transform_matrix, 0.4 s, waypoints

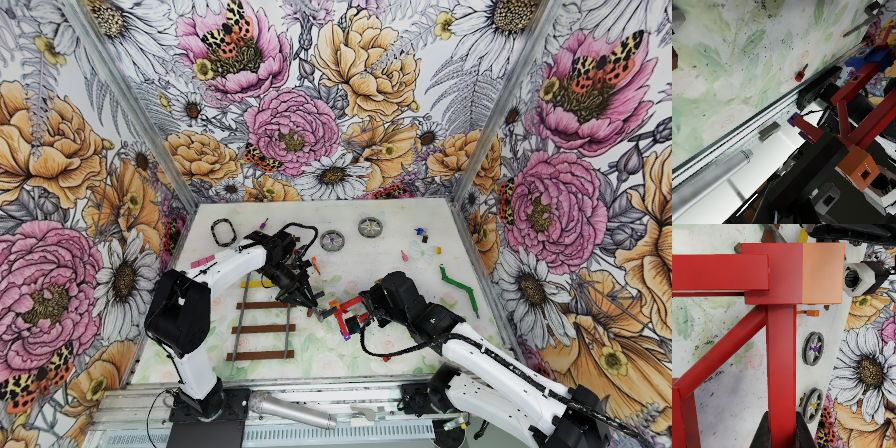R 227 -108 167, 56 52 -65, 59 31 75, 14. L 216 35 152, -45 -68 -57, 11 -68 73, 10. Camera -98 -26 885, 63 -1 -77, -3 -100 0
right matrix: -0.590 0.586 0.555 0.227 0.797 0.313 0.517 -0.108 0.129 0.747 -0.652 0.167; gripper: 0.014
left matrix: 0.886 0.105 -0.451 0.216 -0.268 -0.679 -0.684 0.035 -0.378 0.727 -0.573 0.152; gripper: 0.010

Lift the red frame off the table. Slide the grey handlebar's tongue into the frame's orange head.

right matrix: -0.580 0.596 0.556 0.227 0.804 0.309 0.508 -0.109 0.131 0.741 -0.658 0.166; gripper: 0.000
left matrix: 0.884 0.091 -0.459 0.221 -0.284 -0.675 -0.681 0.031 -0.371 0.732 -0.571 0.152; gripper: 0.000
